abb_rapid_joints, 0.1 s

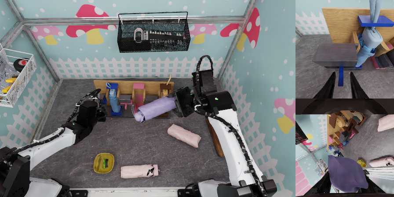R joints 11 75 89 -64 -27 77, 304 -169 310, 48 54 -69, -63 -33 -70, 57. L joints -26 81 45 3 -19 -12, 391 175 149, 85 -5 -52, -6 -100 1, 34. Camera -116 -70 882, 61 0 -79, -1 -100 0
T_ROB_R: MoveAbsJ [10.5,74.7,88.8,-63.6,-26.6,76.5], vmax, fine, tool0;
T_ROB_R: g_MoveTo 56.5;
T_ROB_L: MoveAbsJ [-26.1,81.0,45.3,2.5,-19.1,-12.5], vmax, fine, tool0;
T_ROB_L: g_MoveTo 33.7;

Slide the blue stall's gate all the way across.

T_ROB_R: g_MoveTo 16.9;
T_ROB_L: MoveAbsJ [-26.0,80.4,45.5,2.7,-19.7,-12.1], vmax, fine, tool0;
T_ROB_L: g_MoveTo 34.1;
